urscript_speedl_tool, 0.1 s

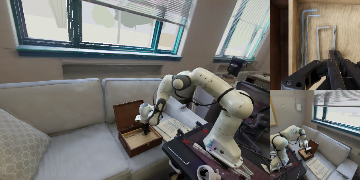R 251 911 959, 24 97 5, 51 -8 -86, 5. Camera 991, 7 43 90, 99 -16 0

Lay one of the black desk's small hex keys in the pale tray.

speedl(in_tool([0.000, 0.000, 0.000, 0.00, 0.00, 0.00]), a=5)
rq_move(255)
